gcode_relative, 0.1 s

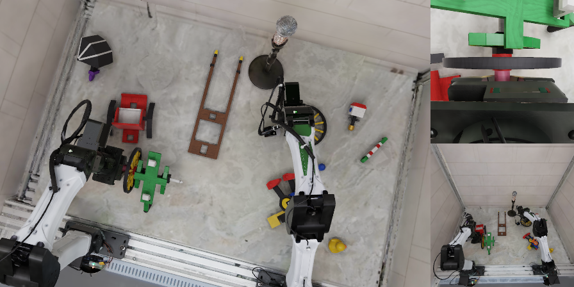R 506 -245 37, 21 -45 -87, -90 -43 0, 26. L 234 265 89, 2 -26 -97, -100 -1 -2, 20. Camera 236 -15 1139, 13 3 -99, 24 -97 0

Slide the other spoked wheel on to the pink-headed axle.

T1 G91 G1 X-15.2 Y14.3 Z14.9 A5.4 B-2.7 C-0.9 S13.7
T2 G91 G1 X0.0 Y0.0 Z0.0 A0.0 B0.0 C0.0 S6.4
